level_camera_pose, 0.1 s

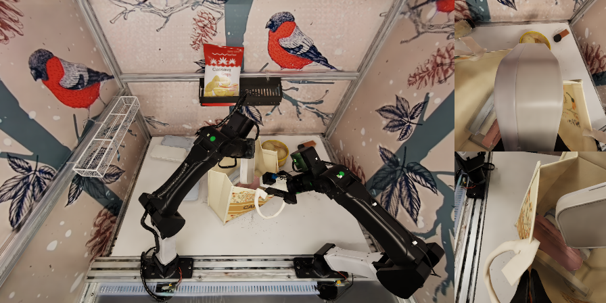R 139 611 316, -70 70 11, 3 -13 99, 4. L 69 541 459, 40 75 53, 92 -28 -28, 27. Camera 887, -1 77 64, 100 1 0
R535653329430570511503487599004 L517635365540575553592472472027

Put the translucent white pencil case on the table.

R535653329430571511503487599000 L506618366544561566589460478020
